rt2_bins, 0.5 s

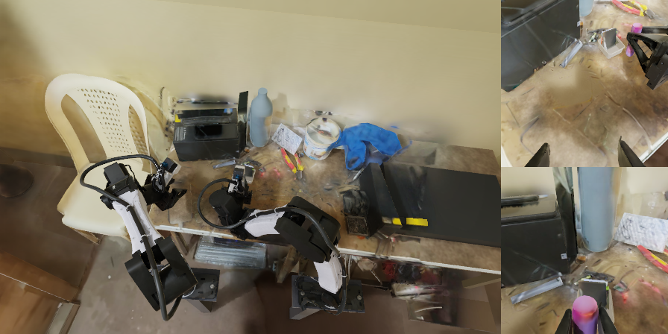R 346 81 110, 97 -10 -20, -10 -99 -2, 18. L 259 273 173, 61 -49 -62, -62 -78 2, 52. Camera -150 32 970, 53 2 -85, 7 -100 2

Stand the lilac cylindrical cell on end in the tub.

0 130 122 118 126 129 125 217 128 128 128 128 128 128 112
